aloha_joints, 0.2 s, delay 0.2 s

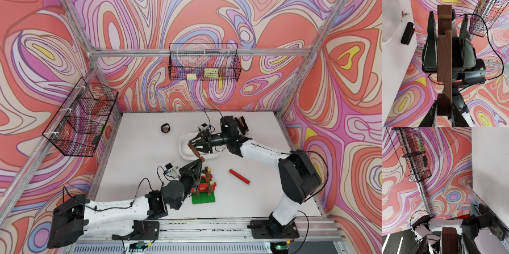R joints 32 101 67 15 -62 83, 306 57 243, -9 98 -16, -17 -17 -97, 34. L joints -72 60 26 32 -40 -104, 204 29 259, 85 -53 -3, 14 16 98, 15. Camera -121 64 885, 64 0 -77, -1 -100 0
[-1.255, 1.045, 0.447, 0.554, -0.706, -1.819, 0.17, 0.552, 1.770, 1.162, 0.262, -1.084, 1.446, 0.39]

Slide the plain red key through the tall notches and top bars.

[-1.267, 1.021, 0.479, 0.384, -0.693, -1.797, 0.00, 0.466, 1.692, 1.124, 0.089, -1.124, 1.237, 0.39]
